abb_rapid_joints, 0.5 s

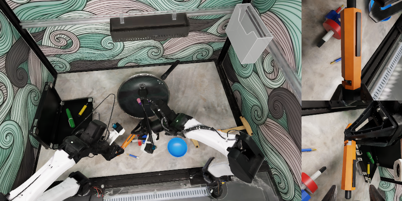R joints 45 80 52 -16 -41 -102, 180 27 186, -7 84 -53, 29 53 80, 42. L joints -39 54 42 -51 25 -3, 128 110 150, 6 -58 -81, -68 -62 39, 22. Camera -116 -31 968, 52 -2 -86, -9 -100 -3
T_ROB_R: MoveAbsJ [44.6,80.1,51.6,-16.0,-41.3,-102.1], vmax, fine, tool0;
T_ROB_R: g_MoveTo 42.1;
T_ROB_L: MoveAbsJ [-38.7,54.3,42.4,-50.9,24.8,-3.4], vmax, fine, tool0;
T_ROB_L: g_MoveTo 22.4;

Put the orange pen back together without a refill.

T_ROB_R: MoveAbsJ [44.7,80.2,51.2,-15.8,-40.9,-101.8], vmax, fine, tool0;
T_ROB_R: g_MoveTo 42.2;
T_ROB_L: MoveAbsJ [-38.8,54.5,42.9,-50.9,24.8,-3.4], vmax, fine, tool0;
T_ROB_L: g_MoveTo 0.0;
